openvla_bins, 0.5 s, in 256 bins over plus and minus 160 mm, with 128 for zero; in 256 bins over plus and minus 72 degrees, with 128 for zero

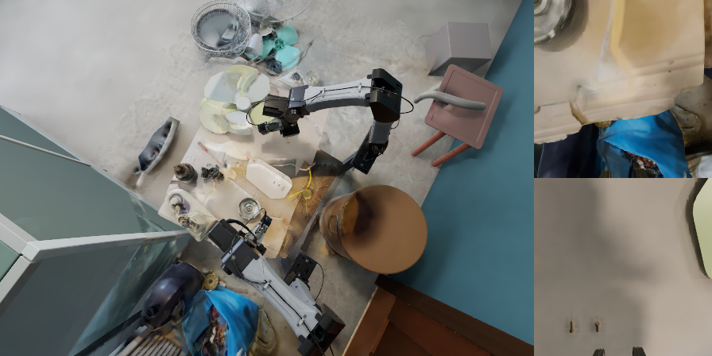R 72 -191 970, -8 18 98, -24 -96 15, 17. L -57 227 802, 4 19 98, 83 54 -14, 16. Camera 974, 0 -17 -99

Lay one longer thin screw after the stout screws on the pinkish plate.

128 128 128 128 128 128 46 128 128 128 128 128 128 44
